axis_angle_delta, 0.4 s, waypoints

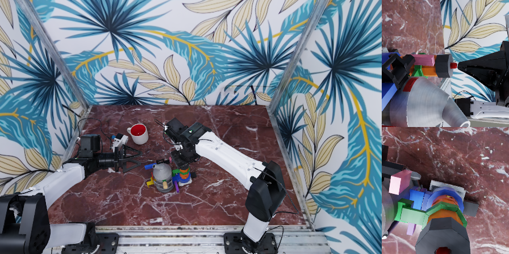R 270 -48 181, 20 12 -97, 50 -87 0, 0. L 274 135 190, 18 -96 -23, -6 -24 97, 94. Camera -109 -65 883, 62 -1 -78, 0 -100 1

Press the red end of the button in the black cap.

right position: -0.3 0.0 3.8; rotation: -0.73 0.68 0.00 1.6
left gripper: 9.4
